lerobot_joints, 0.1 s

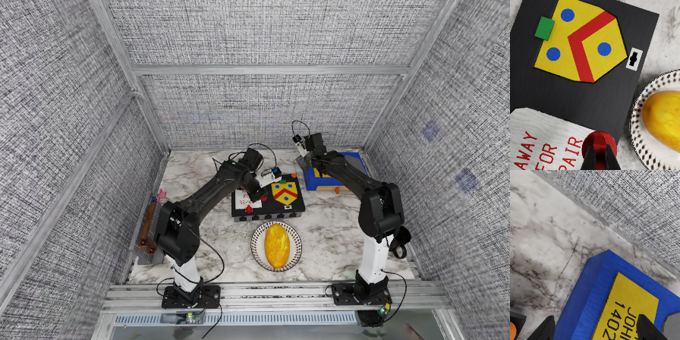R joints 19 115 95 -27 15 -22, 521 -167 180, 73 -4 -69, 38 -81 45, 66. L joints -32 102 88 -54 17 32, 325 41 176, 17 -45 -88, -92 -38 1, 8. Camera -133 81 889, 63 -1 -77, -1 -100 0
{"right_j1.pos": 19.5, "right_j2.pos": 115.1, "right_j3.pos": 94.9, "right_j4.pos": -26.8, "right_j5.pos": 15.2, "right_j6.pos": -21.8, "right_grip.pos": 70, "left_j1.pos": -31.8, "left_j2.pos": 102.2, "left_j3.pos": 88.3, "left_j4.pos": -53.7, "left_j5.pos": 16.8, "left_j6.pos": 31.9, "left_grip.pos": 9}

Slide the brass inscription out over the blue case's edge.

{"right_j1.pos": 11.8, "right_j2.pos": 126.5, "right_j3.pos": 112.0, "right_j4.pos": -37.5, "right_j5.pos": 6.6, "right_j6.pos": -7.6, "right_grip.pos": 71, "left_j1.pos": -38.5, "left_j2.pos": 111.8, "left_j3.pos": 96.8, "left_j4.pos": -52.2, "left_j5.pos": 19.4, "left_j6.pos": 36.1, "left_grip.pos": 0}
